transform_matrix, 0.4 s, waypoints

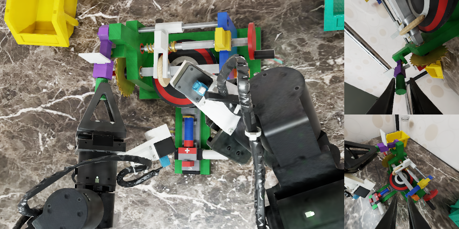R 363 -75 176, 47 67 -58, 82 -57 0, 22. L 365 97 166, 99 2 -12, -11 57 -82, 30. Camera 299 -189 692, 7 32 -95, 3 -95 -32
right matrix: 0.325 0.823 0.466 0.363 0.475 -0.568 0.672 -0.075 0.818 0.003 -0.575 0.176; gripper: 0.022
left matrix: -0.050 -0.113 0.992 0.365 -0.824 0.566 0.023 0.097 -0.564 -0.817 -0.122 0.166; gripper: 0.030

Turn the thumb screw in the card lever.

right matrix: 0.326 0.822 0.467 0.363 0.474 -0.569 0.672 -0.075 0.818 0.003 -0.575 0.176
left matrix: -0.029 -0.100 0.995 0.364 -0.922 0.387 0.012 0.096 -0.386 -0.917 -0.103 0.171
